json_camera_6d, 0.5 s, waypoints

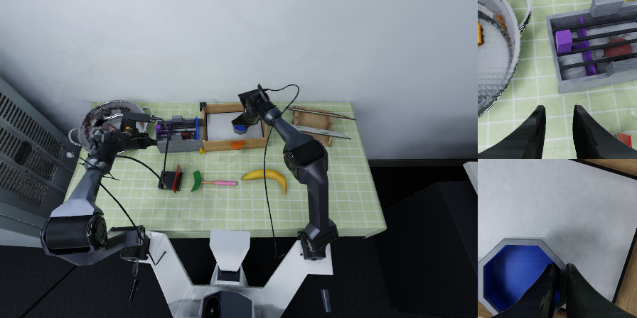R 34 -145 1018, -12 18 98, 93 -33 18, 6. L -333 -70 881, 5 -11 99, 99 11 -4, 20. Camera 938, 2 -46 -89
{"right": {"position": [0.034, -0.145, 1.018], "rotation": [-0.354, -0.927, 0.127, 0.927, -0.330, 0.180], "gripper": 0.006}, "left": {"position": [-0.333, -0.070, 0.881], "rotation": [0.108, -0.987, -0.116, 0.993, 0.113, -0.037], "gripper": 0.020}}

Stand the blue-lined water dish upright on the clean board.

{"right": {"position": [0.034, -0.128, 1.049], "rotation": [-0.349, -0.930, 0.120, 0.929, -0.326, 0.175], "gripper": 0.000}, "left": {"position": [-0.333, -0.070, 0.881], "rotation": [0.107, -0.988, -0.116, 0.993, 0.112, -0.038], "gripper": 0.020}}
